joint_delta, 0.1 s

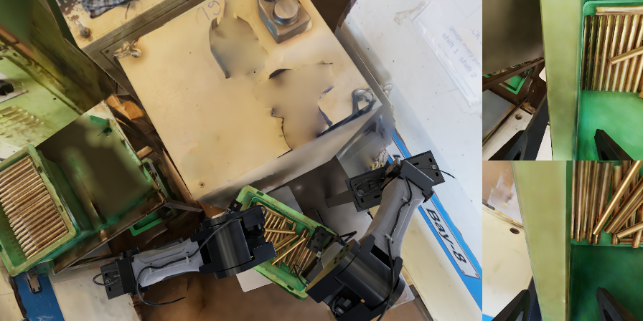R joints 121 141 35 14 -1 -11, -110 -138 -199, 1 -5 -100, 75 66 -3, 68. L joints -92 145 24 32 -8 -43, 25 145 -197, 15 -2 -99, -75 -65 -10, 69. Camera 2 -5 865, 19 2 -98, -33 -94 -8

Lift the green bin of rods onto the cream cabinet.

R503517513530496507460 L509522514537499507460
